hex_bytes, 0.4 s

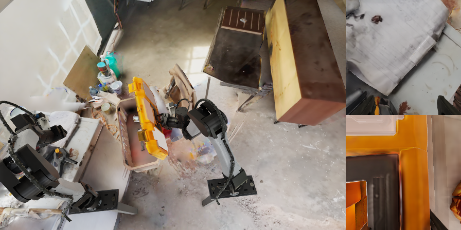R -110 904 490, -93 25 27, 28 95 10, 52. L -574 827 366, -9 90 43, 89 -12 43, 70. Camera 916, -1 87 50, 100 2 0

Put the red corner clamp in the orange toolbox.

800800800800800800E067CD2F77918ED7CE76C40F
